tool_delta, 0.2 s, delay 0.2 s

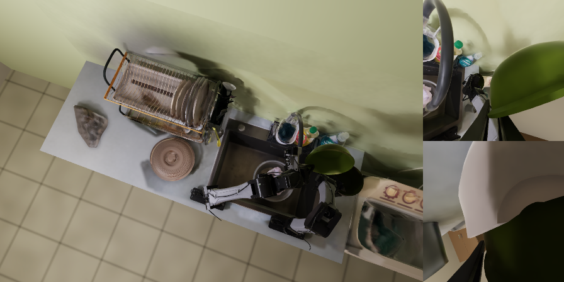R 697 1429 48, 80 50 -34, 58 -49 65, 31. L 398 1053 136, 84 36 42, 48 -84 -24, 14. Camera 1535, 0 97 22, 100 0 0

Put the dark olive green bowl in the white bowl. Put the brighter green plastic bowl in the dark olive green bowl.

R498500470501500499501 L500500500500500500486
